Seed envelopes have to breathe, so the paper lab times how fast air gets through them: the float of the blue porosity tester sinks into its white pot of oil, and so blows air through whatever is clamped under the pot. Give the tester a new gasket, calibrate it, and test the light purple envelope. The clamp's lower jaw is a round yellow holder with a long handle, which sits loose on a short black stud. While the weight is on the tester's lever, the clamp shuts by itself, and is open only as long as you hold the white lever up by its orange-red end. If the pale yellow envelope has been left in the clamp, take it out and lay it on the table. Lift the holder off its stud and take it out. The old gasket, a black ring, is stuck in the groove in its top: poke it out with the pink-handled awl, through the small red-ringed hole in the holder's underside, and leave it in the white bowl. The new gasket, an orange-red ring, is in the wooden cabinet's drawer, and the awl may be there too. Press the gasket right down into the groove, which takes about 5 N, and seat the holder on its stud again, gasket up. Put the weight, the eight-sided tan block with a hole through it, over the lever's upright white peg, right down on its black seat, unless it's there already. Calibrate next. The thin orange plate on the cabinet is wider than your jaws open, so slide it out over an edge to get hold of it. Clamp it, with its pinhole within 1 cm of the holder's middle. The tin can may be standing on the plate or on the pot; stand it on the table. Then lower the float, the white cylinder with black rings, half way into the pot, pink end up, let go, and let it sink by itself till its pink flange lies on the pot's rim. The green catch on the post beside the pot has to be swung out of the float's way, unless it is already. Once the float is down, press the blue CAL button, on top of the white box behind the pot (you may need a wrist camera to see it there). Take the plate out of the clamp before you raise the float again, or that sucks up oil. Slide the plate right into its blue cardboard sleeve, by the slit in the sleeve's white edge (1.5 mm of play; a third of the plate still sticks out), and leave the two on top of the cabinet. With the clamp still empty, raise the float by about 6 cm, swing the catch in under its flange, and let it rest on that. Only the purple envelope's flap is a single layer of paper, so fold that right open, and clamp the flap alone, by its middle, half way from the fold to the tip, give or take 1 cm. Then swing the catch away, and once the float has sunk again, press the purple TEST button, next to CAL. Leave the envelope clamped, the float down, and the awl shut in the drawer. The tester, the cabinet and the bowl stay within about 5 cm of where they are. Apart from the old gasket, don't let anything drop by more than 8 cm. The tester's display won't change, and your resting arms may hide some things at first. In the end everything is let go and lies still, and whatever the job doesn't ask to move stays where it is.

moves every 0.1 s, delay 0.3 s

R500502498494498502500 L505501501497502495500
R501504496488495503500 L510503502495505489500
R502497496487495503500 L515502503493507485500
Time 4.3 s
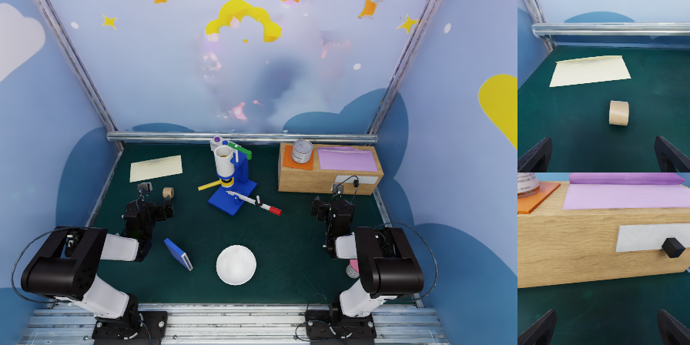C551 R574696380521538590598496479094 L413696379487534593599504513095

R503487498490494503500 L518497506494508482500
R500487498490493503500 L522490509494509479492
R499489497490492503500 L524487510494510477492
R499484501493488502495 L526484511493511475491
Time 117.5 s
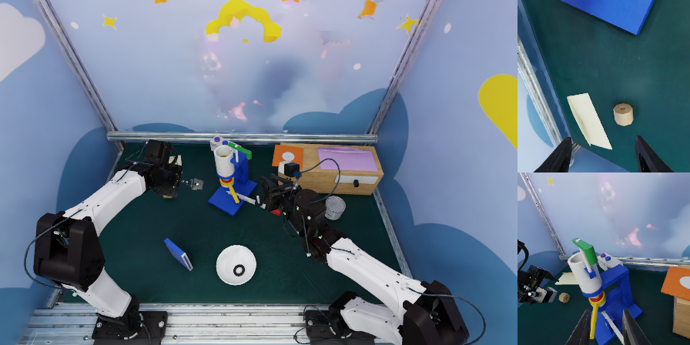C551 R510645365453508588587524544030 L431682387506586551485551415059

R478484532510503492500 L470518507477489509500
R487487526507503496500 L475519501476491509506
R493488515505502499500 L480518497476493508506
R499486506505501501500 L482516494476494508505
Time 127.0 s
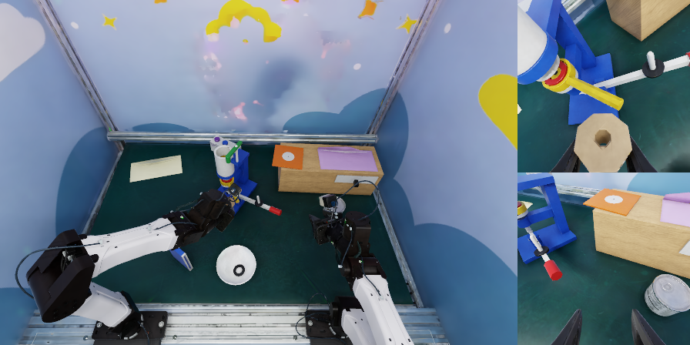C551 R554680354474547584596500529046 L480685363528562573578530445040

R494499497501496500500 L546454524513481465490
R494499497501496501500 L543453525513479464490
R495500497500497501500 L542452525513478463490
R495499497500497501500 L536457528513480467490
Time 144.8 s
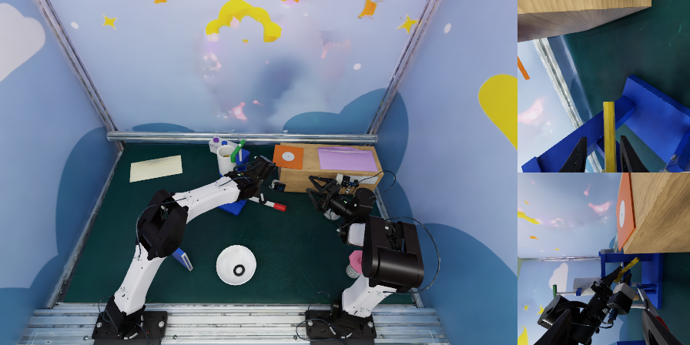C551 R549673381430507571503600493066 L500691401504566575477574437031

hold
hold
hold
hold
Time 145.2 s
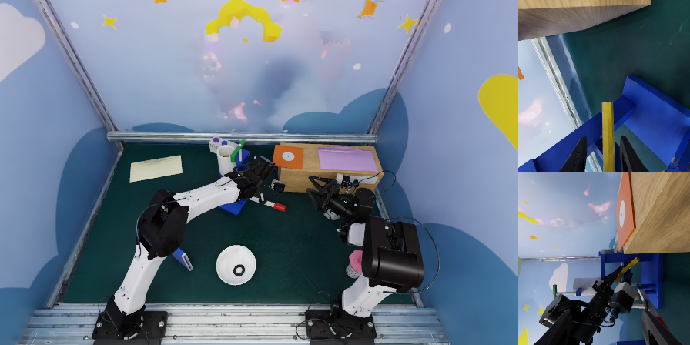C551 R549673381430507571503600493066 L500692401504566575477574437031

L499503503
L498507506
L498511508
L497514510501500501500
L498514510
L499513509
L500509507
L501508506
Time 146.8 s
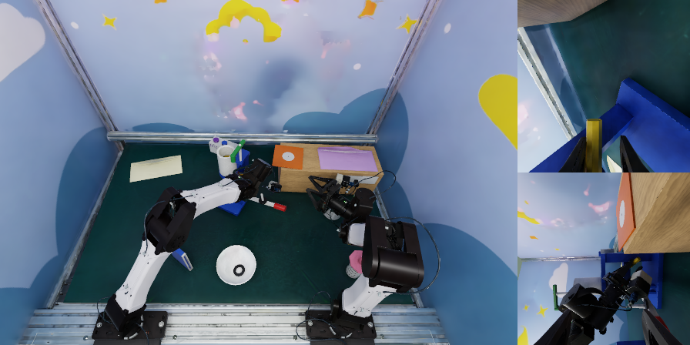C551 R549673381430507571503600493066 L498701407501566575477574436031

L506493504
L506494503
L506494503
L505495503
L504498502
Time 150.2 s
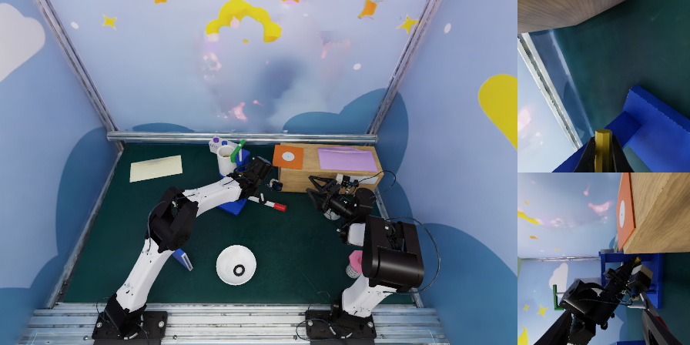C551 R549673381430507571503600493066 L499701410503565576477575438014

L504491501504501496490
L503490501504501496490
L504489500504501496490
L504489500504502496490
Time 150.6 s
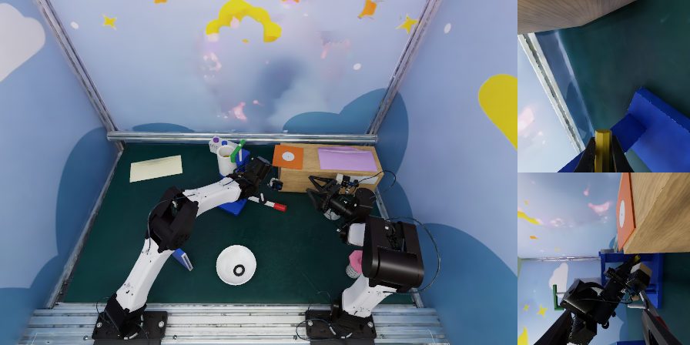C551 R549673381430507571503600493066 L500701411504563578478577440014

L504488500504502495490
L505486500505502495490
L505485500505502494490
L506484500505503494490
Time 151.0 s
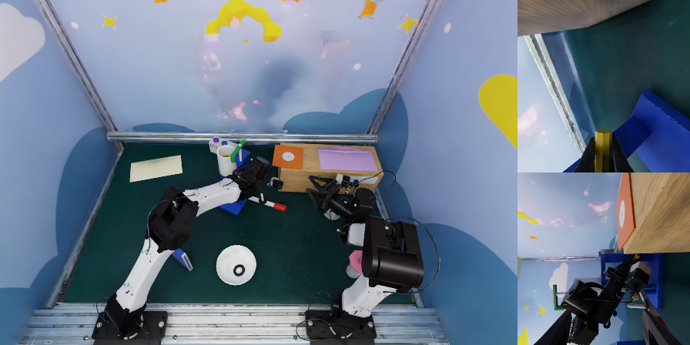C551 R549673381430507571503600493066 L500700412506560579479579442014

L506483500506503493490
L507482500506503493490
L507481500507503492490
L507480500507503492490
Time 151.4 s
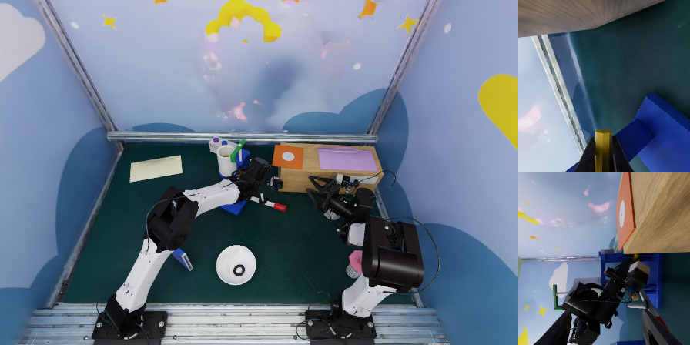C551 R549673381430507571503600493066 L501700412508557581481581445014

L507479499508503491490
L506479499508503491490
L506479499508503491490
L506479499508503491490
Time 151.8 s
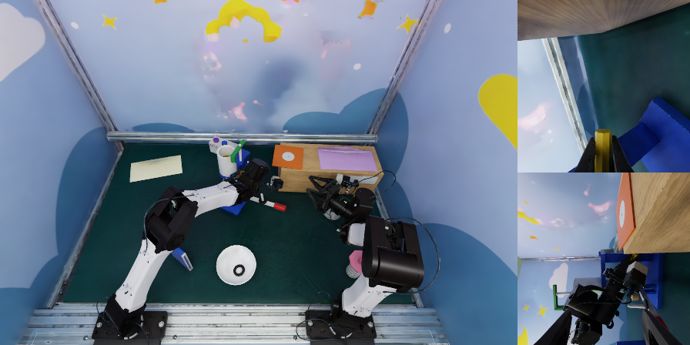C551 R549673381430507571503600493066 L502699413512554583483584448014

L506479499508502491490
L505479498508502491490
L505479498508502491490
L505479498508503491490
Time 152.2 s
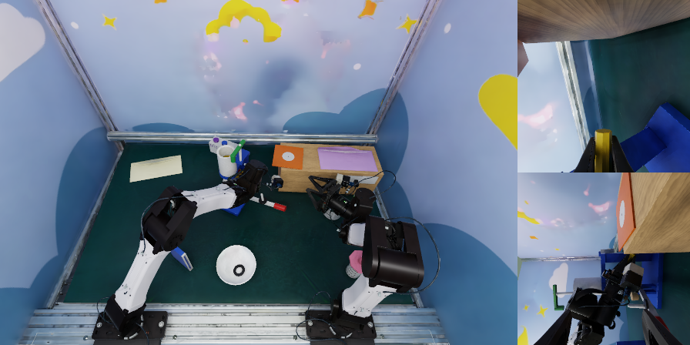C551 R549673381430507571503600493066 L503697413516549586487587453014

L505479498508503492490
L505479497508503491490
L505479497508503491490
L505479497508503491490
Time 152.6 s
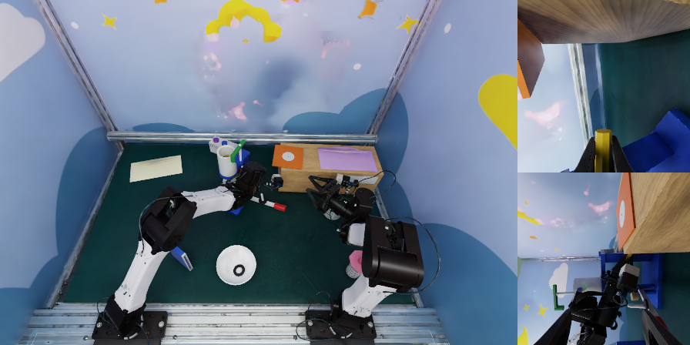C551 R549673381430507571503600493066 L503695413520543588492590458014

L504480497508503491490
L504480497508503491490
L504480496508503491490
L504480496508503491490
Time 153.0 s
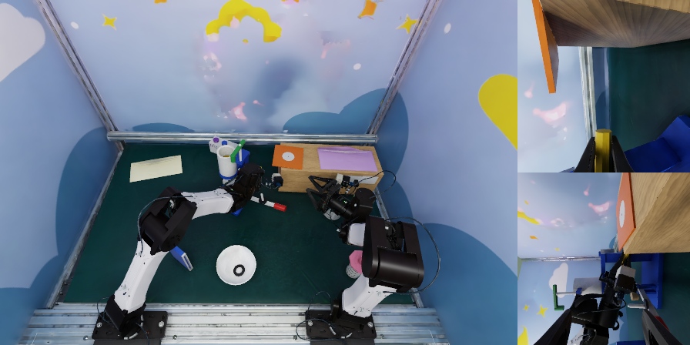C551 R549673381430507571503600493066 L504693413523536590496593463014

L504480496508503491490
L504483496506503493490
L504485496504502494490
L503486496503502496490
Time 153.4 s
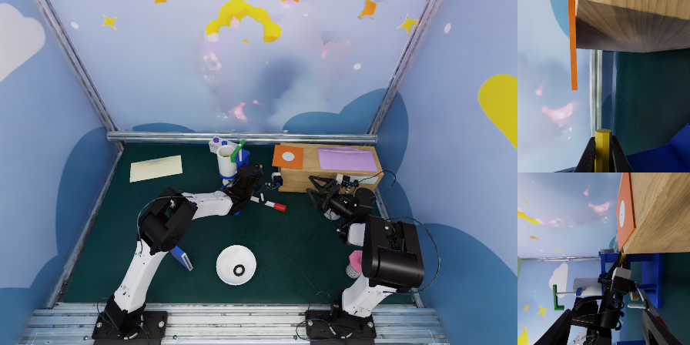C551 R549673381430507571503600493066 L505691414527529592501595469014

L503487496503502496490
L502487496503501496490
L502487497503501496490
L502488497502501497490
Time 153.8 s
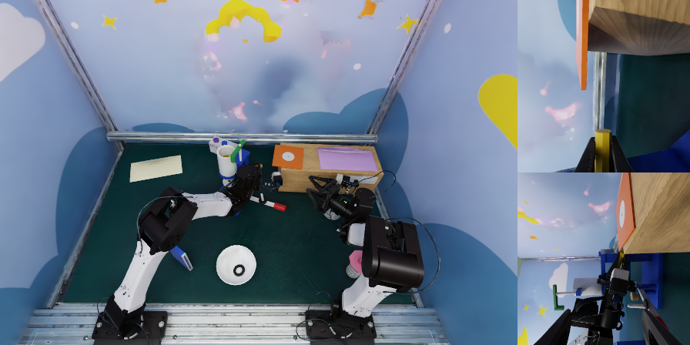C551 R549673381430507571503600493066 L505690414529526592504596472014

L502489497502501497490
L502489498502500498490
L502490499
L501490501
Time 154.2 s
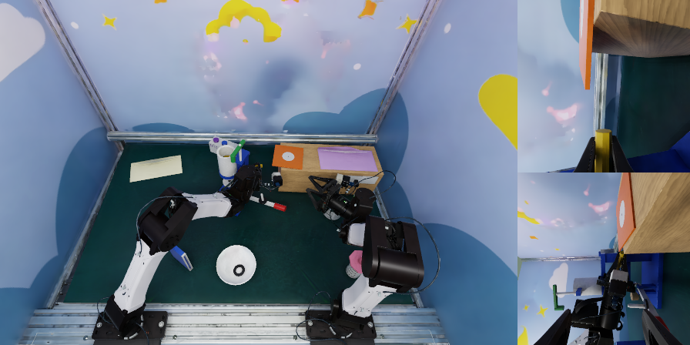C551 R549673381430507571503600493066 L505690413530525592505596472014

L500492502
L500494502
L500496501
L500497501
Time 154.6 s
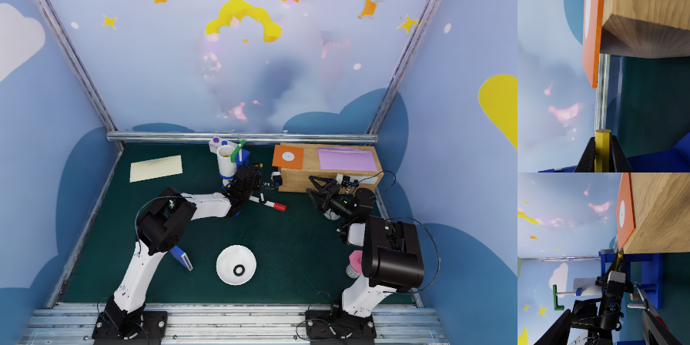C551 R549673381430507571503600493066 L505689413530524592506596473014

L500497501
L500497501
L500497501
L500497501
L500497501
L500498501
L500498501
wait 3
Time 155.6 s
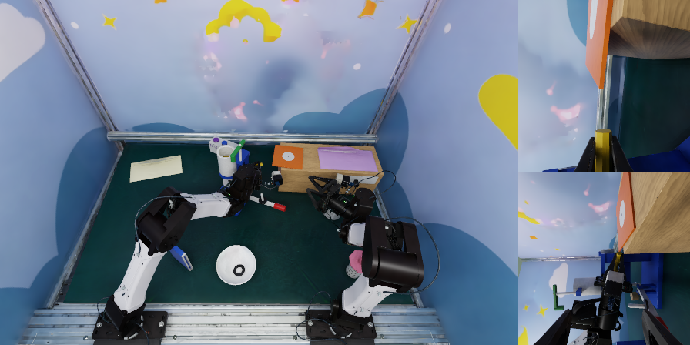C551 R549673381430507571503600493066 L505688413530523592506596474014

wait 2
L498500497
L497500495500499500490
L496500494
L494504493499498500490
L493509490498497501490
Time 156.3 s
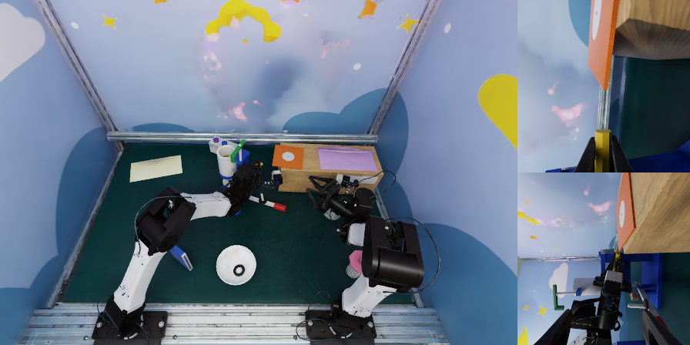C551 R549673381430507571503600493066 L505687413530522593507596474014

L494510490498497501490
L496509492
L498509494
L499508495
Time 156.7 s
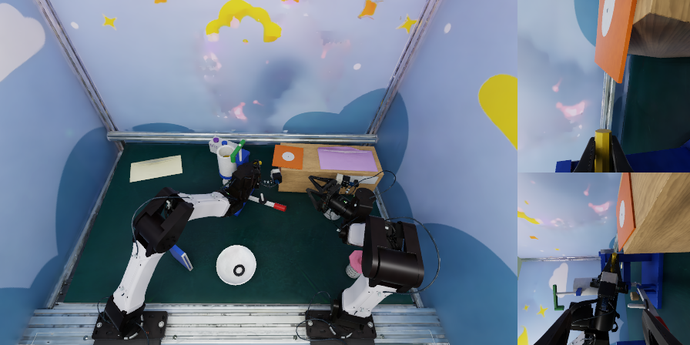C551 R549673381430507571503600493066 L504685412528522593508597475014

L499509495
L500508495
L500508495
L500507497
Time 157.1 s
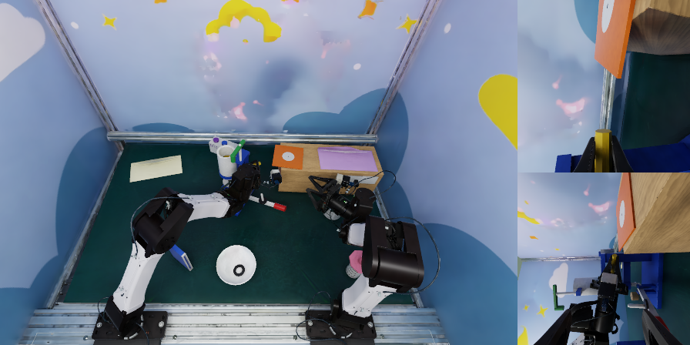C551 R549673381430507571503600493066 L503685412527522594509597475014

L500505498
L500502500
hold
hold
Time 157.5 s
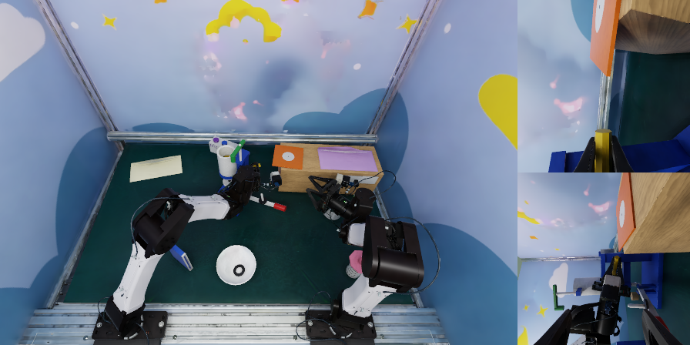C551 R549673381430507571503600493066 L503686411527522594508596475014

L499501498
L498501495
L497501493
L497499493
L498497493501499500490
L498496493
L497497493
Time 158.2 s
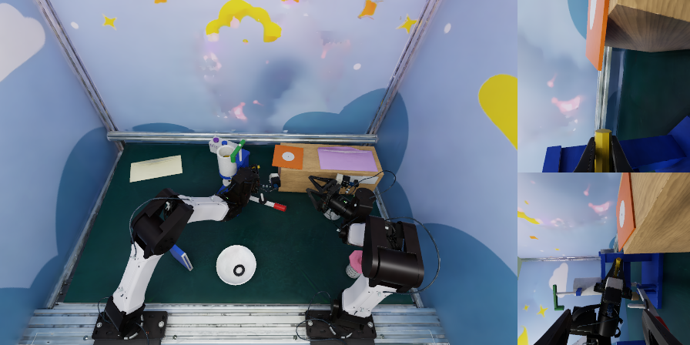C551 R549673381430507571503600493066 L502688409527524593507596474014

L496498494
L495499494
L495499495
L496499494
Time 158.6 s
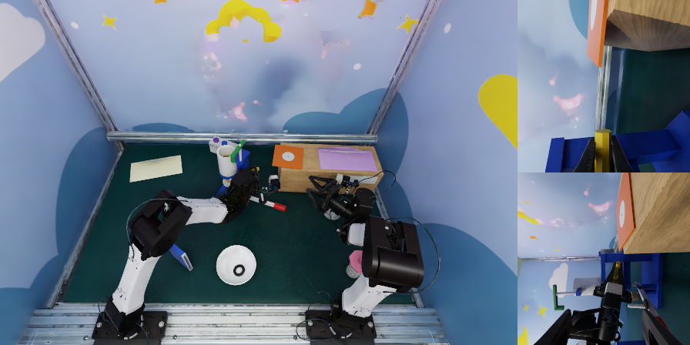C551 R549673381430507571503600493066 L501687407526523594508596474014

L497499494
L498499496
L499499498
hold
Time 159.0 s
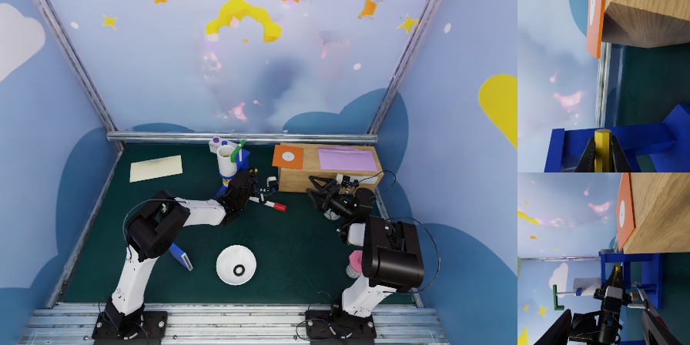C551 R549673381430507571503600493066 L500687405526523594508596474014

hold
hold
L500502500
L500504500
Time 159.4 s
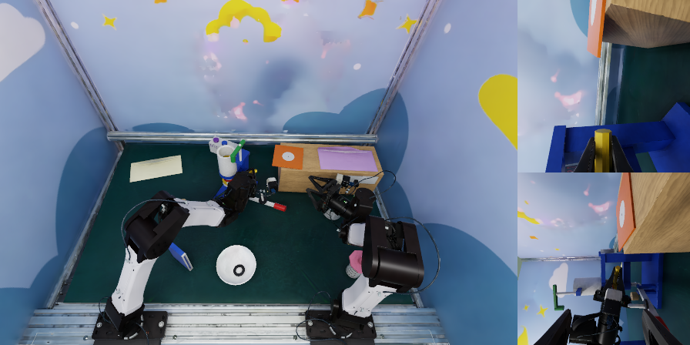C551 R549673381430507571503600493066 L500687404526523594508596475014

L500505500
L500507500
L500510500
L500512501
L500512501
L500512501
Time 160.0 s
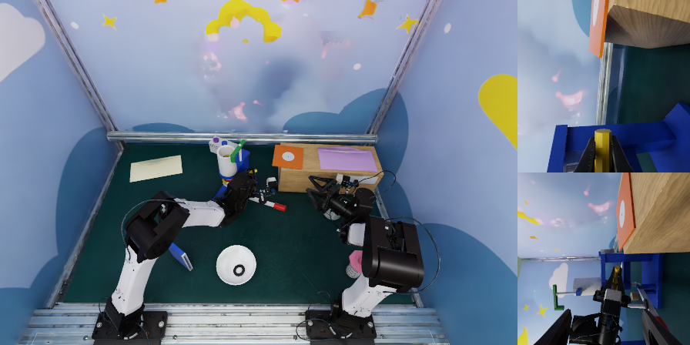C551 R549673381430507571503600493066 L500686404526522594508597475014

L500513501
L500514501
L500514501
L500513501
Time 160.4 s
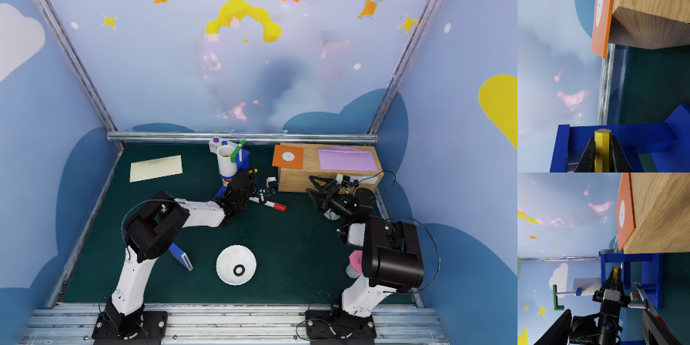C551 R549673381430507571503600493066 L500686404526521594509597476014

L500513500
L500510500
L500505500
L500503500
L500503500
L500504500
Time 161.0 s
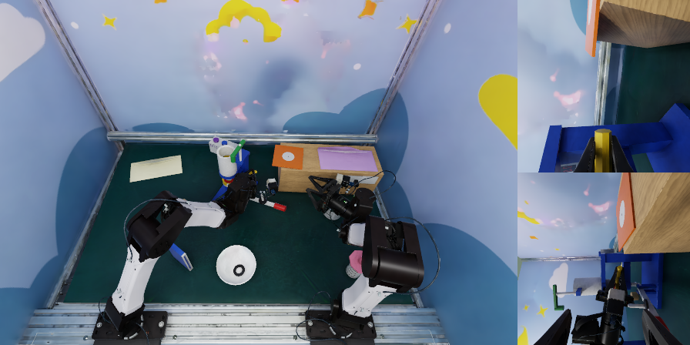C551 R549673381430507571503600493066 L500688404526522594509597476014

L500504500
L500503500
L500503500
L500503500
L500503500
L500503500
L500502500
L499503500499499500527
L500503500499499500527
L500502500499500500522
L499493501
L499493501
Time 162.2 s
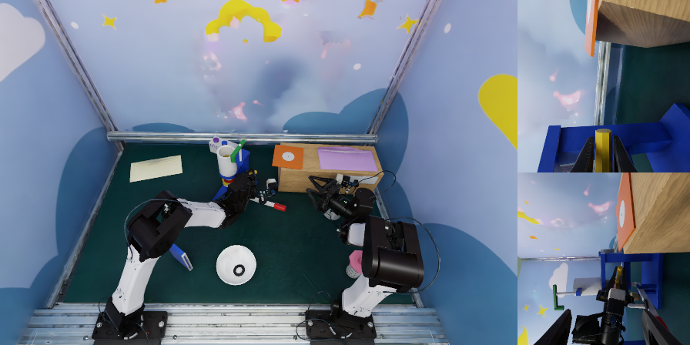C551 R549673381430507571503600493066 L500690404526523594508596475028

L500493500
L500493500
L499487495502499498505
L498480489503499498505
L496479484503499498508
L495479480503499498505
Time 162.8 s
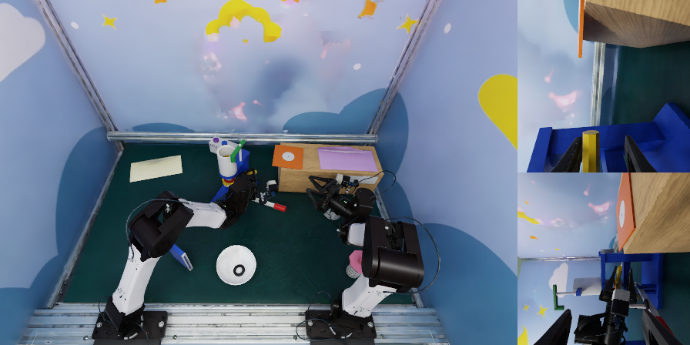C551 R549673381430507571503600493066 L500691404526524594508596474041

L495479480503499497500
L496481480503499497500
L498483485503500496500
L499482487503500496500
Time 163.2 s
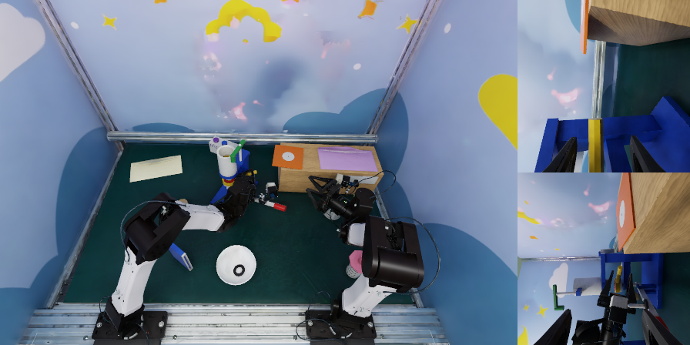C551 R549673381430507571503600493066 L499689400525524594507596474049

L499482488503500496500
L499482487503500496500
L500482488503500496500
L500486492503500496500
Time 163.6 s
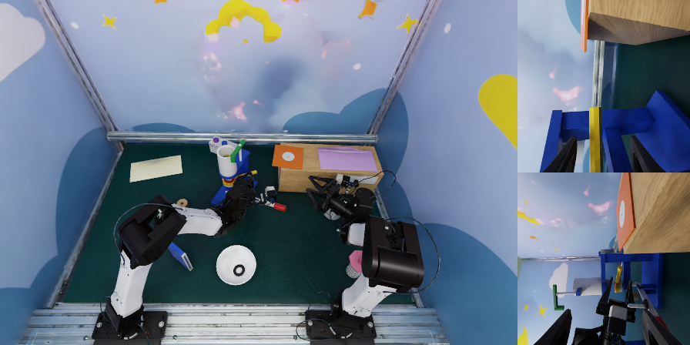C551 R549673381430507571503600493066 L498689395525524594506596473049

L500491495502500497500
L500494497
L500494497
L500494497
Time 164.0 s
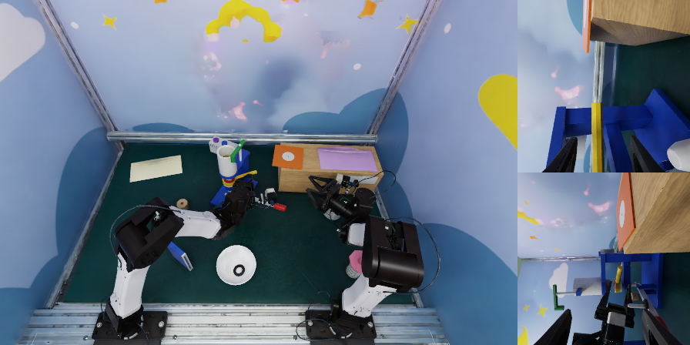C551 R549673381430507571503600493066 L498688393525524594506596473049

L500494497
L500494497
L500493497
L501493498
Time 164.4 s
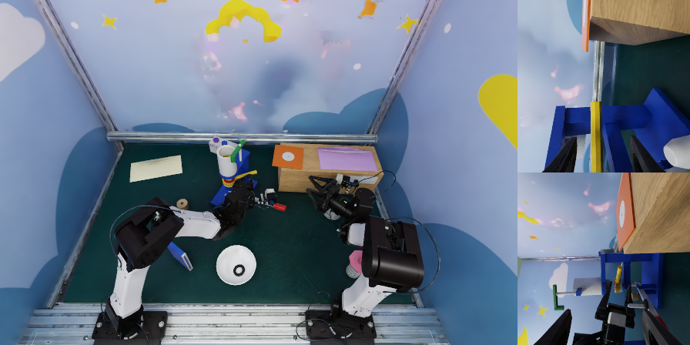C551 R549673381430507571503600493066 L497688393525524594506596473049

L501492499
L501493499
L500494500
L500496500
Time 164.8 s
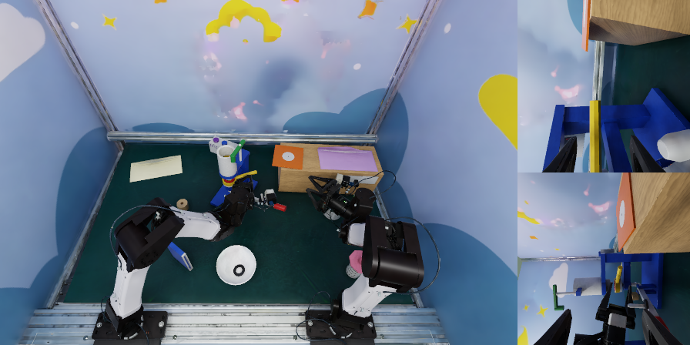C551 R549673381430507571503600493066 L497688392525524594507596474049

L500498500
hold
hold
hold
